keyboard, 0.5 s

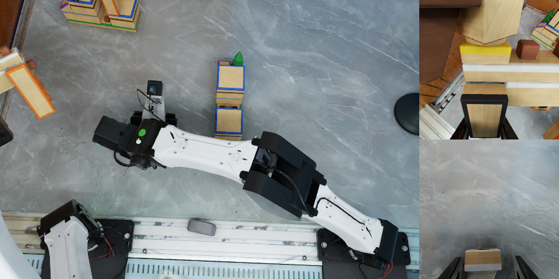R -113 766 317, 6 70 71, 100 0 -9, 52. L -371 512 204, -40 69 60, 84 2 54, 31. Camera 792, 1 95 32, 100 -1 0

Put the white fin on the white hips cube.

R> w1 L> x31
